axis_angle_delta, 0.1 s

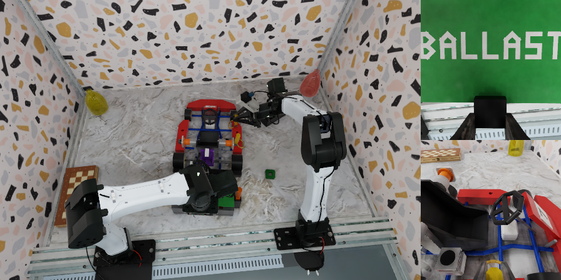R 435 -120 128, 11 90 -41, 99 -12 1, 14. L 97 37 111, 11 0 -99, -14 -99 -2, 28. Camera -157 17 910, 54 -3 -84, -8 -100 -2

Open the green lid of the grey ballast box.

right position: -0.6 -0.1 -0.4; rotation: 0.09 0.99 0.06 2.1; gripper: 1.1
left position: 2.0 -0.1 3.1; rotation: 0.33 -0.66 -0.68 1.5; gripper: 2.5
